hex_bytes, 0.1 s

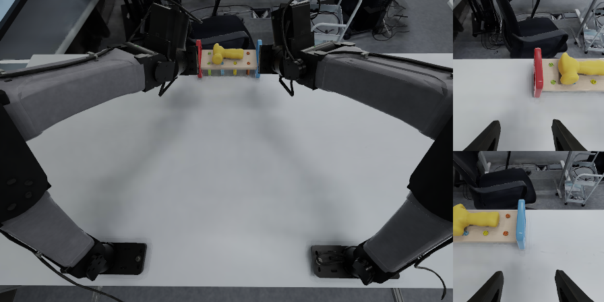R 133 399 466, 0 60 80, 100 0 0, 56. L -128 399 465, 0 59 81, 100 1 0, 56. Camera 563, -1 92 40, 100 1 0

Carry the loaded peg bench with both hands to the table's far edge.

7FD7EA7FD80880980163380080080080080080062C
